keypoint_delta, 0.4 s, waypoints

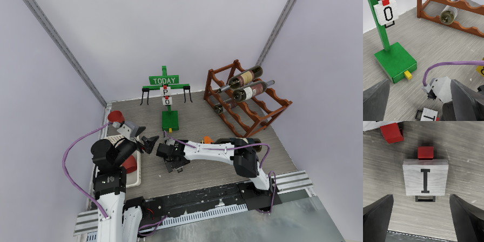R -26 787 208, -11 98 19, 91 2 42, 69. L -138 520 277, 58 9 81, 82 -1 -58, 72. Camera 824, 0 84 54, 100 1 0

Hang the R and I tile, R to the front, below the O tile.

R502520499500502498508499502 L500500500496500503504500497
